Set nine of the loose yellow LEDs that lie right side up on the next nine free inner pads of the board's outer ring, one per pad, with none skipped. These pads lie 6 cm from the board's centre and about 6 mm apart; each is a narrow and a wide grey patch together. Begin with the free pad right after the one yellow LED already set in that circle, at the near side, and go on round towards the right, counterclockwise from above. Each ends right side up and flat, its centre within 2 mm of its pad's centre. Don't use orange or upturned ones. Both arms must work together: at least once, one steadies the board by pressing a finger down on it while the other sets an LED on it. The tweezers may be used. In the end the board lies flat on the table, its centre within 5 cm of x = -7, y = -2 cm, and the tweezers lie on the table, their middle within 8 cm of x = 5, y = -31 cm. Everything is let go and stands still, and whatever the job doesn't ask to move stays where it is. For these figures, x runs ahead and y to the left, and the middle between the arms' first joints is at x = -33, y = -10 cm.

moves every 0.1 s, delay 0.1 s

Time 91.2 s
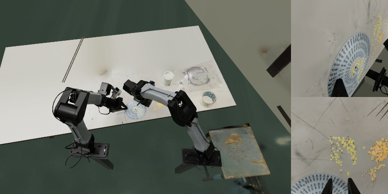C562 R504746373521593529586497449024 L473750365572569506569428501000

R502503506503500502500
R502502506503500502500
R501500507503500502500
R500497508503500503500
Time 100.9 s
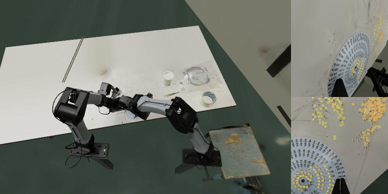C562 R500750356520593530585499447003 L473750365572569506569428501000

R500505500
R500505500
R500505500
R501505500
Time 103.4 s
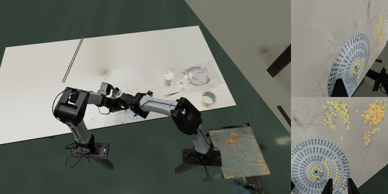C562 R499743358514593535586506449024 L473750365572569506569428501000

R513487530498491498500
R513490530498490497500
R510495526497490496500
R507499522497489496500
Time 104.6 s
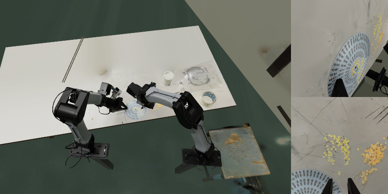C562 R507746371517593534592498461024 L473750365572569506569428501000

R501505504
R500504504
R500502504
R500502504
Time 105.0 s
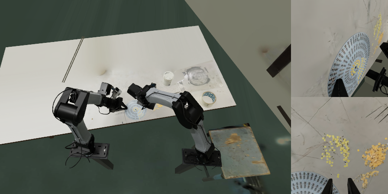C562 R508747371516593534592498461024 L473750365572569506569428501000

R501501503
R500500504
R501500503
R501500503
R500500503
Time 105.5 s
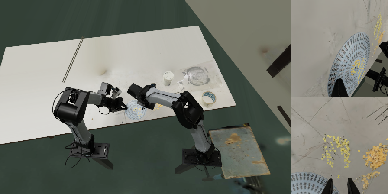C562 R508747371516593534592498461024 L473750365572569506569428501000

hold
hold
R498500499
hold
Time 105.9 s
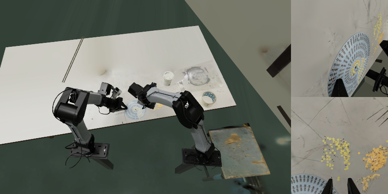C562 R508748372515593534592499461024 L473750365572569506569428501000

hold
hold
R498503502501500502486
R497505503503500502486
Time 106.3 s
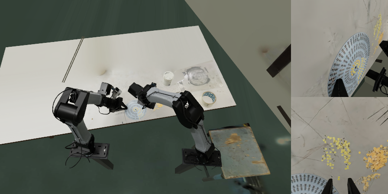C562 R508748372515593534592499461019 L473750365572569506569428501000

R498505502503500502492
R499505501
R500504501501500500500
R500503501
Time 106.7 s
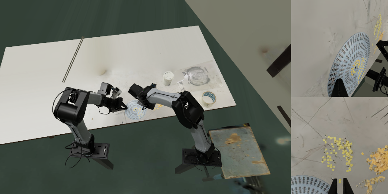C562 R507750372513593535592501461011 L473750365572569506569428501000

R501504500
R501505500500500498500
R502506499
R502506499
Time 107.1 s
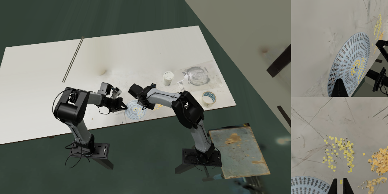C562 R507751372513593535592501461011 L473750365572569506569428501000

R502504499
R502503500500500498500
R502504500
R503504500
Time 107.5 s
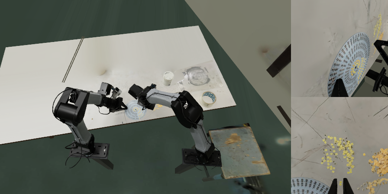C562 R508751372514593534592500461011 L473750365572569506569428501000

R502502500
hold
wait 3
R502501500
hold
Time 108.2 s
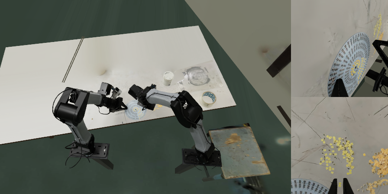C562 R508752372514593534592500461011 L473750365572569507569428501000

R502500501
hold
hold
hold
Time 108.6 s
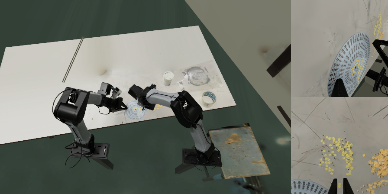C562 R508752372515593534592499461011 L473750365572569506569428501000

hold
R500500499499500500495
R500500499499500500495
R500500499499500500495
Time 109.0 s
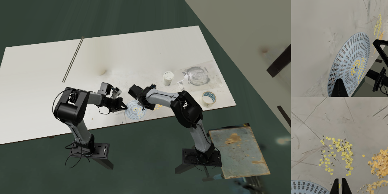C562 R508752372515593534592499461003 L473750365572569507569428501000

hold
hold
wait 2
R500500499499500500506
hold
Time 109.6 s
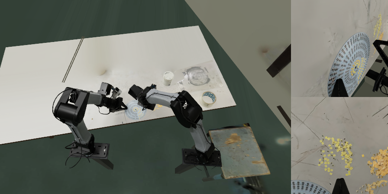C562 R508752372516593534592499461002 L473750365572569507569428501000

hold
R498500500
hold
R498500500
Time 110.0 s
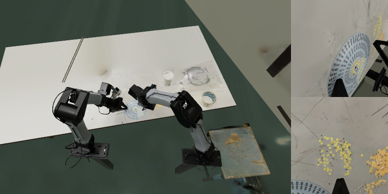C562 R508752372516593533592498461003 L473750365572569507569428501000

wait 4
R496486503503500504500
R493473506505500506500
R492463507507500508500
R491454508509500510500
R488456494507502507500
R487464478502503502500
R488479466498504498500
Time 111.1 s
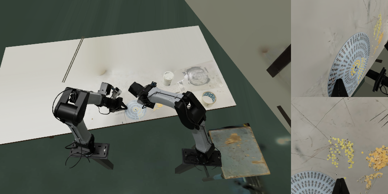C562 R505744371511593536592505461003 L473750365572569507569428501000

R490489462497505496500
R497495468497506495500
R500503479499506496500
R501508488500505498500
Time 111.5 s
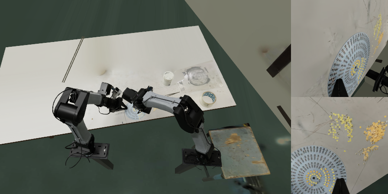C562 R501742360514593533591500459003 L473750365572569507569428501000

R500512492501504498500
R501510494501503499500
R501510495
R501510496
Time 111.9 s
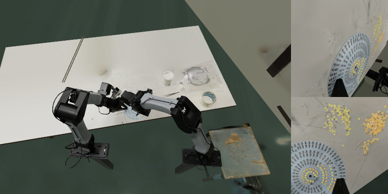C562 R501744359516594532590499457003 L473750365572569507569428501000

R501511497
R501512497
R501511497
R501510498
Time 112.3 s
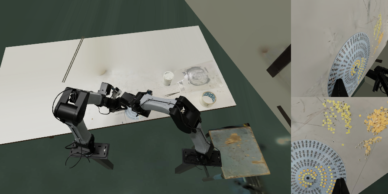C562 R500747358516594531590499457003 L473750365572569507569428501000

R501507498
R502505498
R502504497
R502503497
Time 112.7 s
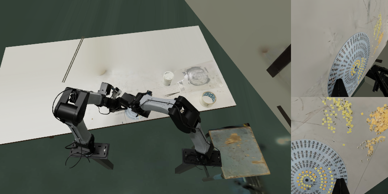C562 R500749358516594532590500456003 L473750365572569507569428501000

R502502498
hold
R501499502
R502498502
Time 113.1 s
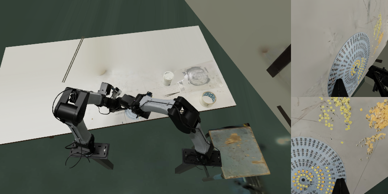C562 R500750357516594531590499456003 L473750365572569507569428501000

R502498502
R501498501
R501498501
R500498501
